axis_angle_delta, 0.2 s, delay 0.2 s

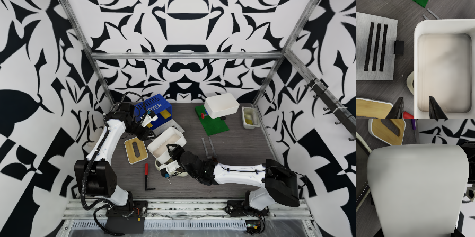R 239 85 190, 73 60 -34, 15 34 93, 60. L 314 185 208, 15 -63 -77, -73 -60 34, 33. Camera -115 53 894, 62 -1 -78, 0 -100 0

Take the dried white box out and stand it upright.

right position: -0.1 0.0 -0.2; rotation: -0.75 0.44 0.49 0.5; gripper: 4.5
left position: 1.0 -2.2 -3.2; rotation: 0.51 0.79 -0.34 1.1; gripper: 3.2
